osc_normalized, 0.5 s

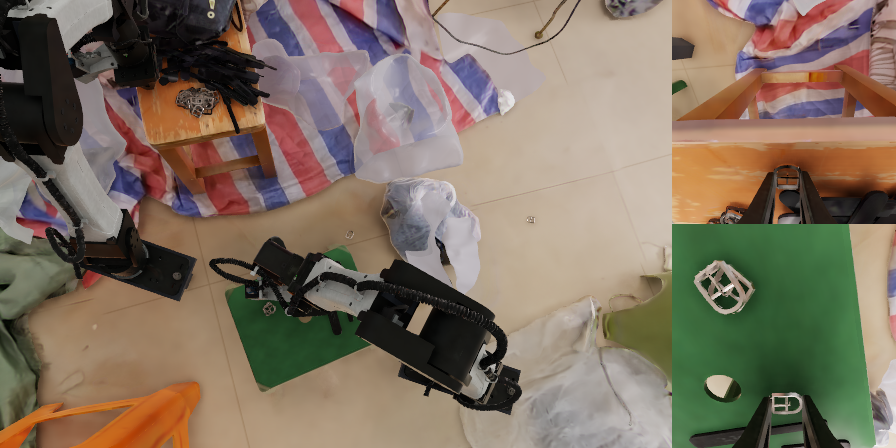R 54 -1 299, -2 2 -100, 93 38 -1, 22. L 320 410 410, -2 0 -100, 86 51 -2, 18. Camera -4 4 1239, 22 -2 -98, 32 -94 9

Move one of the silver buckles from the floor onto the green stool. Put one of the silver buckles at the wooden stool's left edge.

[0.001, -0.005, -0.002, 0.003, -0.003, -0.006, 1.00, 0.003, 0.002, -0.003, 0.000, 0.000, 0.000, 1.00]
